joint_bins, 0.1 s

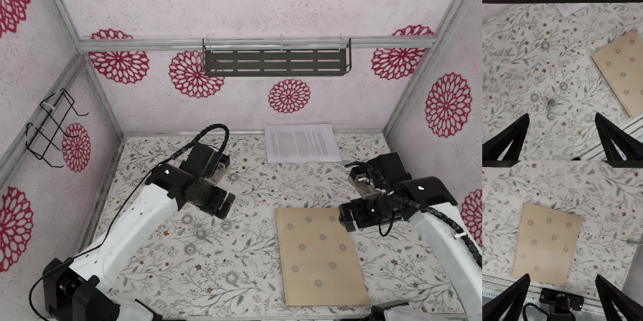R joints 11 69 73 -75 -2 -2, 237 -251 208, 32 8 -94, 23 -97 -1, 94. L joints -30 83 80 -61 0 0, 292 132 214, 40 -22 -89, -50 -86 -1, 94. Camera -123 56 882, 64 0 -77, -1 -100 -1

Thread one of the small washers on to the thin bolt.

128 128 129 127 128 128 255 128 128 128 128 128 128 255
